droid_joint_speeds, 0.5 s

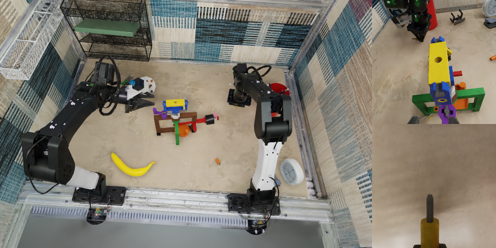R joints 8 121 92 -47 7 18, 453 -256 44, 23 -8 -97, -18 -98 4, 12. L joints -8 80 65 -37 60 60, 304 116 248, 18 -90 -40, -98 -12 -17, 24. Camera -184 -28 946, 49 1 -87, 6 -100 2

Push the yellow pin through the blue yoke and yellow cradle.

[0.18, -0.34, -0.12, -0.01, 0.01, -0.52, 1.00, 0.05, -0.14, -0.60, 0.92, 0.22, 0.17, 0.73]
